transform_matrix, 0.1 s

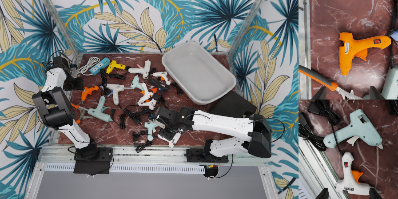R 99 -71 122, 12 25 -96, 89 -46 0, 53. L 357 431 119, 26 2 -97, 7 -100 0, 54. Camera -167 -9 928, 49 2 -87, 2 -100 -2
right matrix: 0.446 0.886 0.123 0.099 0.852 -0.463 0.246 -0.071 0.275 -0.005 -0.962 0.122; gripper: 0.053
left matrix: 0.964 0.071 0.256 0.357 0.068 -0.997 0.021 0.431 0.257 -0.002 -0.966 0.119; gripper: 0.054

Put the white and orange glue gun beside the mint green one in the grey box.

right matrix: 0.447 0.887 0.116 0.097 0.856 -0.462 0.232 -0.074 0.259 -0.005 -0.966 0.120; gripper: 0.052
left matrix: 0.964 0.072 0.256 0.357 0.069 -0.997 0.022 0.431 0.257 -0.003 -0.966 0.119
